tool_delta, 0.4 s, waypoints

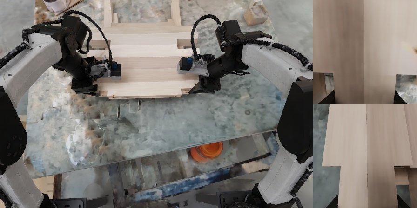R 133 651 326, -58 81 -5, -4 4 100, 56. L -175 651 314, 26 96 -3, 4 -4 -100, 56. Camera 723, 2 93 36, 100 -3 0

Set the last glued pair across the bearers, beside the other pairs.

R501544495498500498488 L503455498502502501488
